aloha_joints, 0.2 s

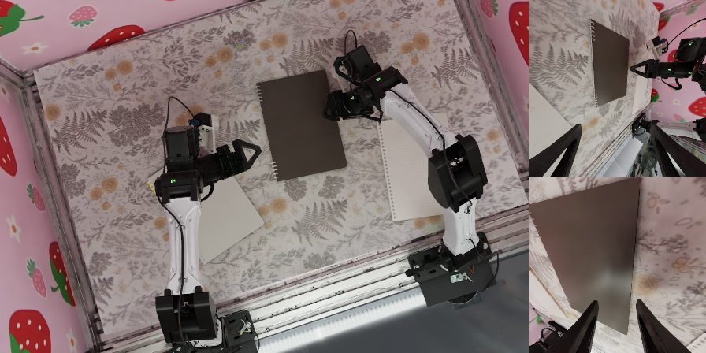R joints 14 125 97 -54 -21 21, 423 -148 43, 5 39 -92, -11 -91 -39, 51. L joints -12 103 85 -49 44 -21, 370 107 173, 12 -74 -66, -6 -67 74, 92. Camera 178 118 1422, 11 -4 -99, -31 -95 0
[-0.208, 1.802, 1.478, -0.858, 0.774, -0.370, 0.96, 0.237, 2.177, 1.693, -0.943, -0.370, 0.370, 0.53]

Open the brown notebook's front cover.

[-0.226, 1.836, 1.518, -0.880, 0.776, -0.379, 0.96, 0.236, 2.192, 1.663, -0.925, -0.356, 0.349, 0.52]
